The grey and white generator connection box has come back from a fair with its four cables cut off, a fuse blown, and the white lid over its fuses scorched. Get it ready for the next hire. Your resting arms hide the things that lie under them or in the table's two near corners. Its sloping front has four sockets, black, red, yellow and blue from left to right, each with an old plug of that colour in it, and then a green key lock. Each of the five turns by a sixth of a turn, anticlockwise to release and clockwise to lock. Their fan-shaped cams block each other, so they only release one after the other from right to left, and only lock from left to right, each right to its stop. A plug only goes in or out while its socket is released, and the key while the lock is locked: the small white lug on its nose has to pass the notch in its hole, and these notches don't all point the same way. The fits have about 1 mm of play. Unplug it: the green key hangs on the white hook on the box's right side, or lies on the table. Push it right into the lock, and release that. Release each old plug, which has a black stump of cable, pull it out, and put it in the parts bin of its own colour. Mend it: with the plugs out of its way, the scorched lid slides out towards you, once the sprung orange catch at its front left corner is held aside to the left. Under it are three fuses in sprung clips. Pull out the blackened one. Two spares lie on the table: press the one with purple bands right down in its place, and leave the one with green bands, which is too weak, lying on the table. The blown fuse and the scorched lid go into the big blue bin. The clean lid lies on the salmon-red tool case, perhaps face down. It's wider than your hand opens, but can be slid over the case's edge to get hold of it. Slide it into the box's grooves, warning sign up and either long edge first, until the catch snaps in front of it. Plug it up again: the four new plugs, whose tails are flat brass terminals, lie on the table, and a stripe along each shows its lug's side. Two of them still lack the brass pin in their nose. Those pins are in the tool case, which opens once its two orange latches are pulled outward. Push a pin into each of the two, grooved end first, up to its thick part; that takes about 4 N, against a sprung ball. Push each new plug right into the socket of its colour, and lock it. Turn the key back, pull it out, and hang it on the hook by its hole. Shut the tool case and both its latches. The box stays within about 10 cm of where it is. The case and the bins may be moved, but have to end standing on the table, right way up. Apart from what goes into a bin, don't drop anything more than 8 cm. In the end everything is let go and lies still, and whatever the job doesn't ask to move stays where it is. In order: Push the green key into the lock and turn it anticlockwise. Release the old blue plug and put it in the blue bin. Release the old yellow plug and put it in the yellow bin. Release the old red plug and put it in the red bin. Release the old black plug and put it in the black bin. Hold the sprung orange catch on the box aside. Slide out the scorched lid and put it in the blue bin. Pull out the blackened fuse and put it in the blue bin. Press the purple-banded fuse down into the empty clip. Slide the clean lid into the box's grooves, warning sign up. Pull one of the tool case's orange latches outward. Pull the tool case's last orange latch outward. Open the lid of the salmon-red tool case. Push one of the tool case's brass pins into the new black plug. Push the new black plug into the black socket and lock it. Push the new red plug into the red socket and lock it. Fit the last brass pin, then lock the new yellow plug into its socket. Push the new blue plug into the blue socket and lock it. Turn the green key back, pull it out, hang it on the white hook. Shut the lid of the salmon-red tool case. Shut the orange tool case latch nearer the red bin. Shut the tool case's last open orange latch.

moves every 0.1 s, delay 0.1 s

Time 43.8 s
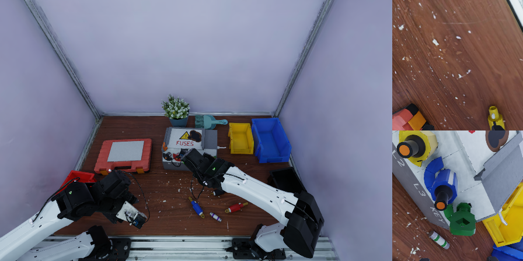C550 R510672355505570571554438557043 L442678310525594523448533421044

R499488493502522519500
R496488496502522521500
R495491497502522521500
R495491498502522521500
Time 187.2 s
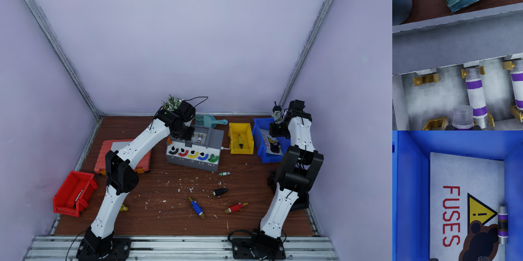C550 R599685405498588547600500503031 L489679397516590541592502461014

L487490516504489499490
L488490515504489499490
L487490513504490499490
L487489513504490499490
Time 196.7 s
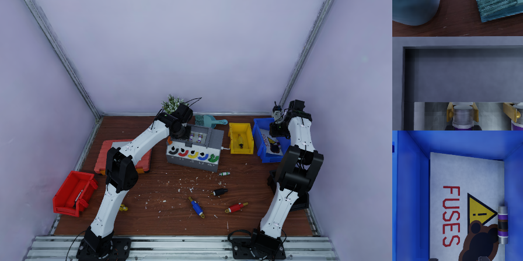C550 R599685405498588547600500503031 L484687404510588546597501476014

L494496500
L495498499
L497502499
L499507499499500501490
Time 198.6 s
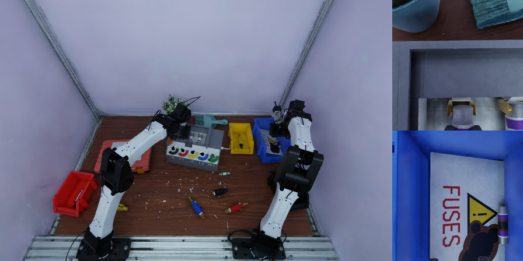C550 R599685405498588547600500503031 L484685404513586550597499475014

L500525499496499503490
L500519499496499502490
L500513499
L499514499
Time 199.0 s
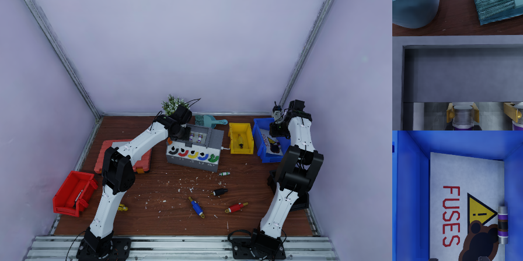C550 R599685405498588547600500503031 L484687404512587549597500476014

L500507499499500500514
L500501499
L500500500
L502492503502500499492
L503492503502500499495
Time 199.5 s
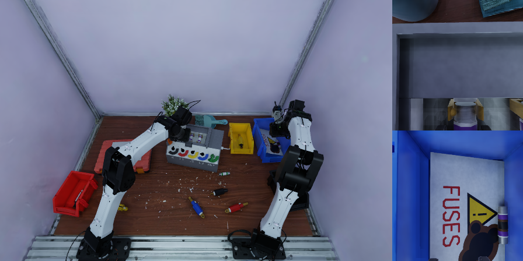C550 R599685405498588547600500503031 L483690403511588546597501476025

L503492504503500498500
L502489504503500498505
L502486504
L501473500502500498505
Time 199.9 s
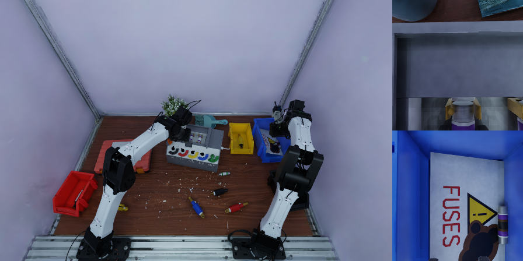C550 R599685405498588547600500503031 L483690403511588546597501475024

L501460496
L491444490503499498512
L480436485503498498511
L466433479501497499519
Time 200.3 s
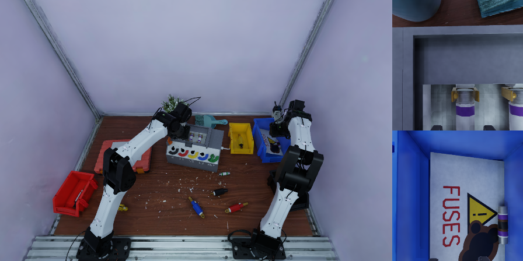C550 R599685405498588547600500503031 L482684401509589544597502475035

L472436485504498498514
L464428486506496497508
L455437489505495499509
L453445489504496499508
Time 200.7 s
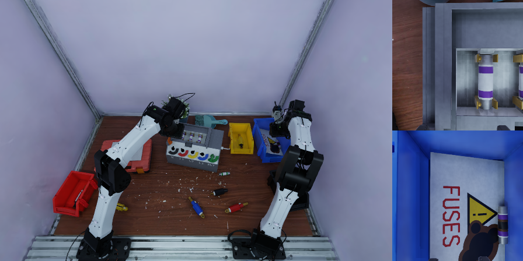C550 R599685405498588547600500503031 L473674395507592540597502478053

L455450490504497499500
L456459493503497498507
L456468495502497499507
L456476498501497499500
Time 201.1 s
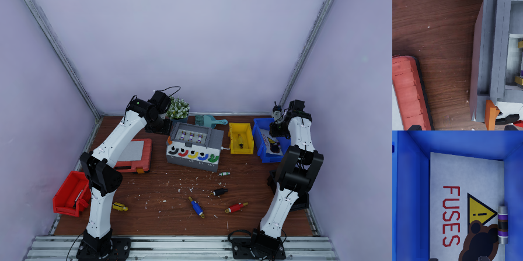C550 R599685405498588547600500503031 L459667394503593537599504483064

L456482500500497499505
L457485501500497499500
L458485502501497499500
L458488501500497498500
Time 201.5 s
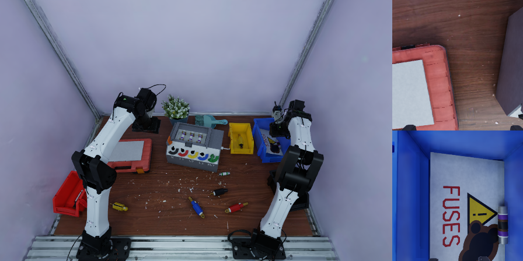C550 R599685405498588547600500503031 L444668395499595530599505490070

L459489500500497498500
L459491499500497498500
L460493497500497498500
L461493496500498498500
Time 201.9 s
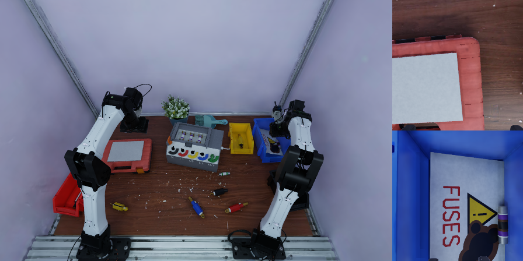C550 R599685405498588547600500503031 L429671395496597523600505496070

L463490496501498497500
L475485498504499498500
L480485497504499498500
L484485496504500498500
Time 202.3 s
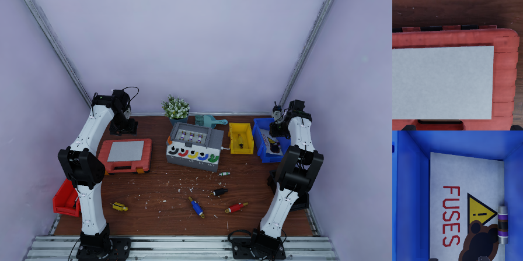C550 R599685405498588547600500503031 L417675394496599516600504501070

L484483497505500497500
L484482497505500498500
L485481498506499498500
L489480499507500498500
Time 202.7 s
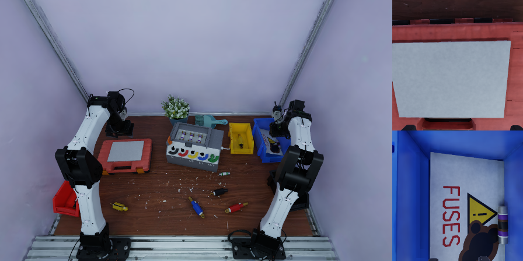C550 R599685405498588547600500503031 L412677393497599513600503502070

L492480499507500498500
L492479500507500499500
L491477500508500499500
L491477500508500499500
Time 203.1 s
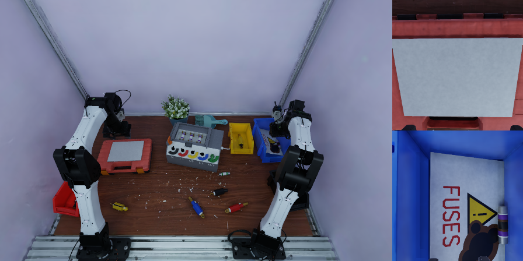C550 R599685405498588547600500503031 L409679392498599511600502503070

L494477500508500499500
L497476501508500499500
L499476502508501500500
L500476502508501500500
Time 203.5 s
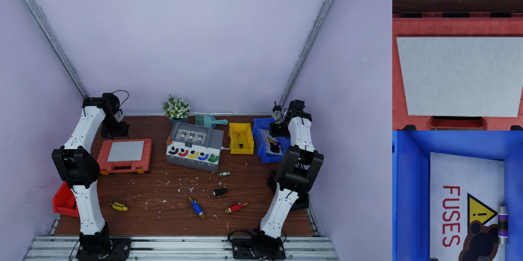C550 R599685405498588547600500503031 L408679392498599510600502504070

L500476502508501500500
L499476503509501500500
L500477503508500500500
L499482503507500500500
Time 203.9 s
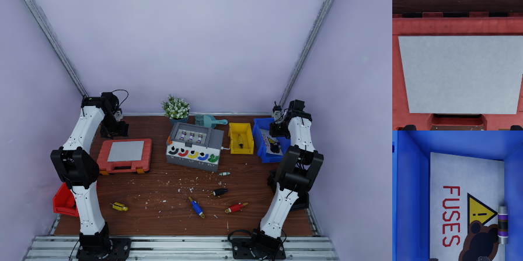C550 R599685405498588547600500503031 L408676391498599512600501504070

L499491505505500499500
L499499505
L499502504
L500503503
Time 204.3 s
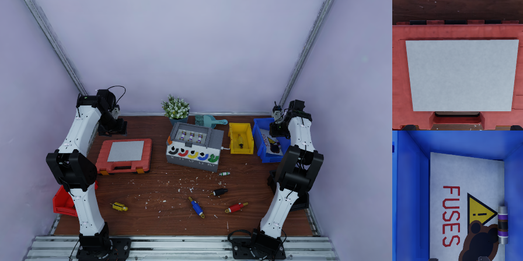C550 R599685405498588547600500503031 L407672392499598518600501503070

L500503501
L501503501
L500503500
L500503499
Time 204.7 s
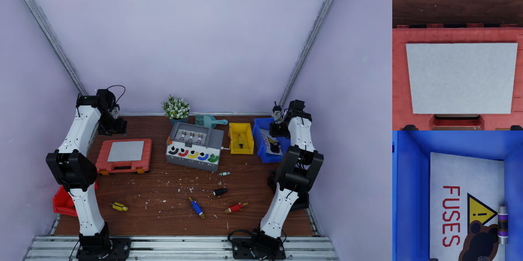C550 R599685405498588547600500503031 L407672393499598519600500503070

L500503499
L500503499
L500503499
L500503499
L500503499
L500503499
L500503499
L500502500
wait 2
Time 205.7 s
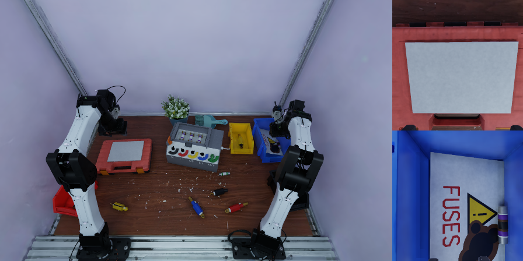C550 R599685405498588547600500503031 L408672392499598518600500503070

hold
L500514508
L499526516
L499537522
L498543526
L498543528
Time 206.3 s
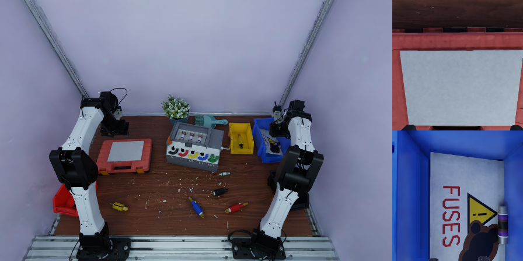C550 R599685405498588547600500503031 L407679396499599517600500503070

L498539528
L497538529
L497539528
L497539527
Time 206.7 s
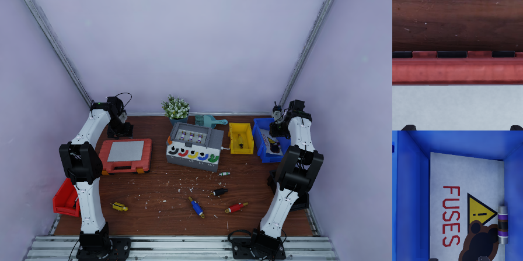C550 R599685405498588547600500503031 L407692403499599516600500503070

L498531520
L498522514
L499511509502500501500
L499510504
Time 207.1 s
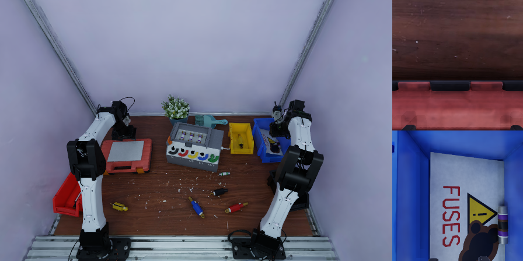C550 R599685405498588547600500503031 L407702408499599516600500503070

L499510501499500501500
L499512499
L501511493497500500500
L502511487496500500500
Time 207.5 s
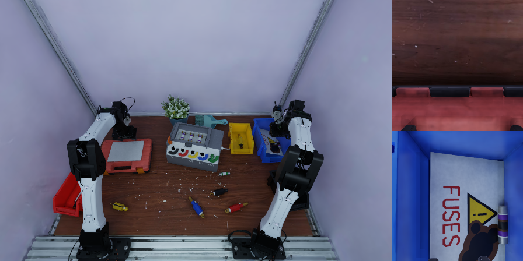C550 R599685405498588547600500503031 L407703408499599517600500503070

L503510480496500500500
L503510474495500500500
L503510468494500500500
L504510463492500500500
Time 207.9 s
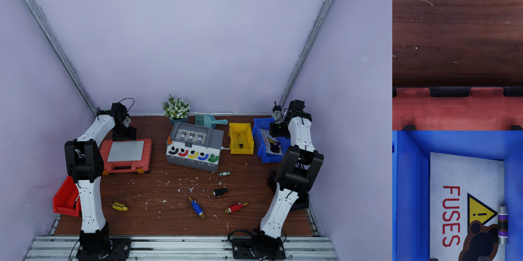C550 R599685405498588547600500503031 L407703408499598522600500503070

L504510459491499500500
L505510460491499500500
L504510460491499500500
L504510460491499500500
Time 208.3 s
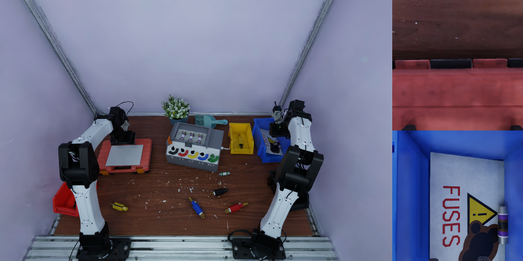C550 R599685405498588547600500503031 L407703401499598522600501502070

L504510460491499500500
L504509460491499499500
L504508468492499499500
L503507476493499499500
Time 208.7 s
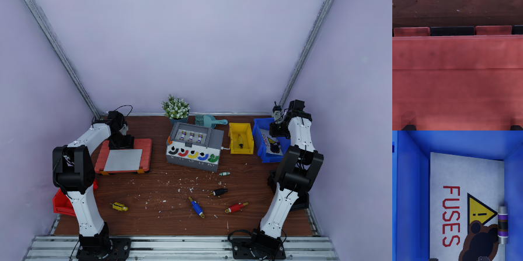C550 R599685405498588547600500503031 L407703394498598522600501502070

L503505483494499499500
L503504485494498499500
L503503486495499499500
L503502488495499500500
L503499488495499500500
L503497488495499499500
L503485486495498499500
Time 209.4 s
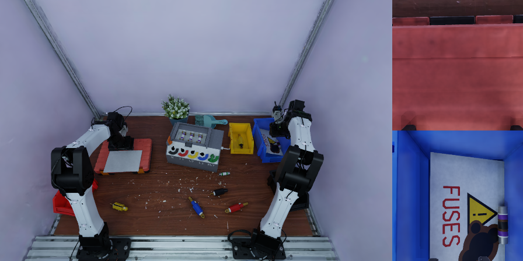C550 R599685405498588547600500503031 L407703393498598521600501502070

L503473484495498500500
L504458477496499500500
L504445473
L505437468
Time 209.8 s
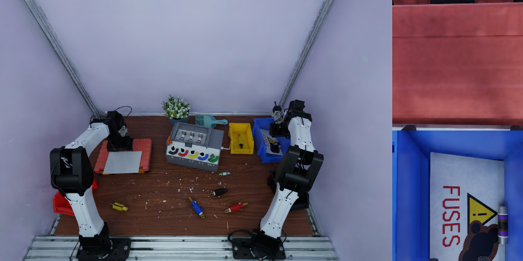C550 R599685405498588547600500503031 L407699388499599515600501503070

L505434467
L506437466
L506441464
L505459472
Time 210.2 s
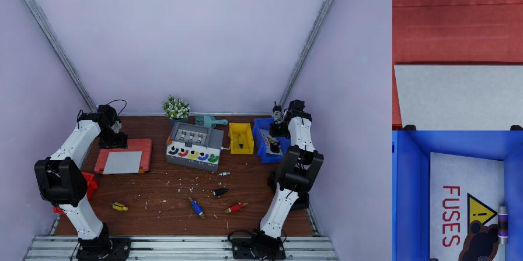C550 R599685405498588547600500503031 L408681380499598518600501502070

L504474480
L503487488
L502492493
L502491496
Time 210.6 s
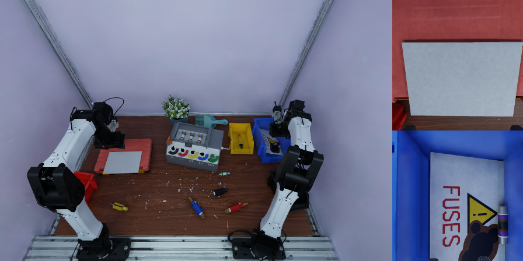C550 R599685405498588547600500503031 L408675375499599516600501502070

L502491497
L502491498
L501492499
L500493499
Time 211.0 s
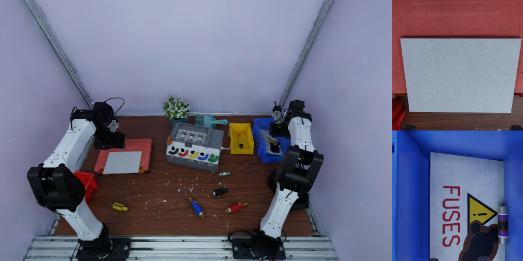C550 R599685405498588547600500503031 L409674375499599515600501503070

L500495500
hold
hold
hold
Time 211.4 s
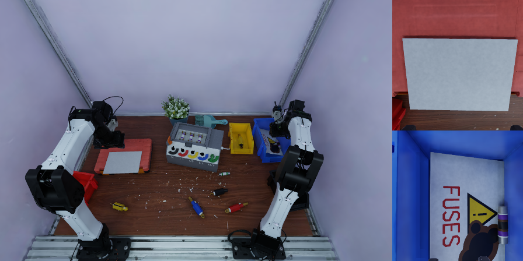C550 R599685405498588547600500503031 L409673375499599517600501503070

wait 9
L497503499504506499500
L495505497509512498500
L494507495512518498494
L494504497516522499494
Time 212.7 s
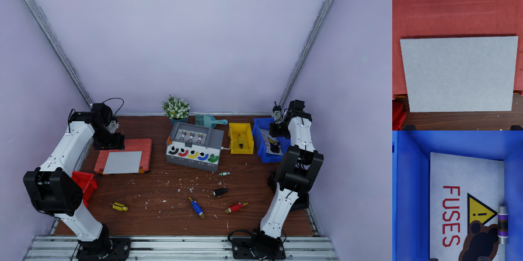C550 R599685405498588547600500503031 L408674373500598519600500498069

L495503502518524499494
L497504504519525500500
L498505504519525501495
L499505503520525503500
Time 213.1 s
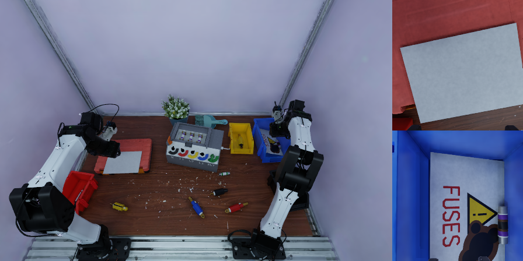C550 R599685405498588547600500503031 L406676369505595531598501479061

L500504503521525504495
L500503503521525505500
L500503503521525506500
L500503502521525507500
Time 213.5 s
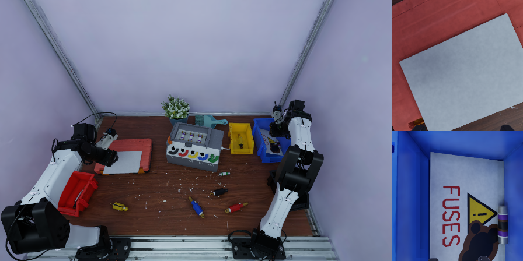C550 R599685405498588547600500503031 L405679366510589544591510460056

L501504501521524509495
L502504500522523510495
L502503500522523511494
L502503500522523511500
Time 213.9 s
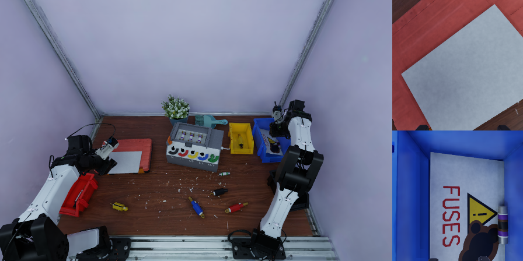C550 R599685405498588547600500503031 L404683363513582555581524446051

L502502500522522512500
L503503499522522513500
L504504498522521514495
L504503497522520515495
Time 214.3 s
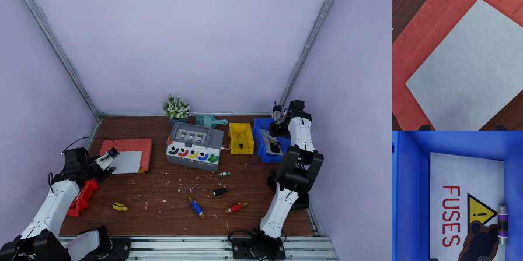C550 R599685405498588547600500503031 L404686359515574566567542438047

L505504497522520516495
L505503496522520517500
L505504496521519518500
L505504495521518518500
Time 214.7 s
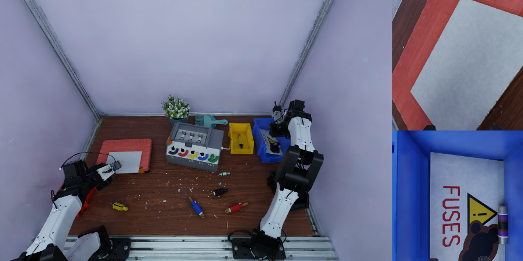C550 R599685405498588547600500503031 L404690356516564575550561438042

L506505494521518518495
L506506493520517519495
L507505494519516518495
L508503496517515517500
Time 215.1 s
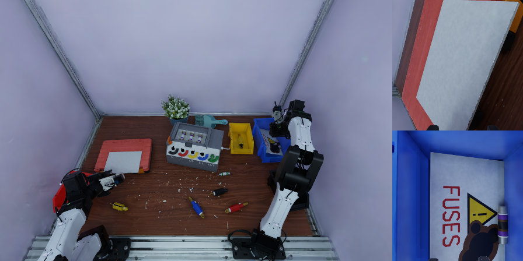C550 R599685405498588547600500503031 L405694352517554582530577443037

L507501497515513515500
L506499499512510511500
L505499498510509509500
L505501498510508508500
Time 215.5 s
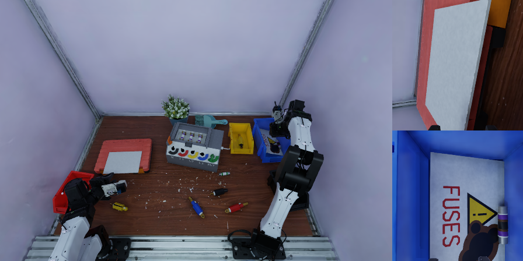C550 R599685405498588547600500503031 L406696350518547586514586450035

L505503496509508508500
L506505495509508508500
L506503496509508508500
L506501497507506506500
